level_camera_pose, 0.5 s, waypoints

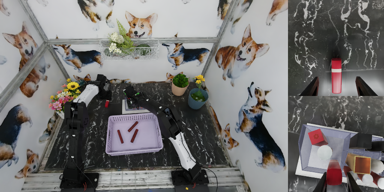R -70 816 599, -12 86 49, 96 -2 27, 31. L -293 828 667, 1 93 36, 100 -1 -2, 61. Camera 889, 0 77 64, 100 0 0
R483704400488586549596498527031 L427707417501593536600499498061

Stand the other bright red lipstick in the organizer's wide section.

R481703400486585550596500528030 L427717416501595531600500498060
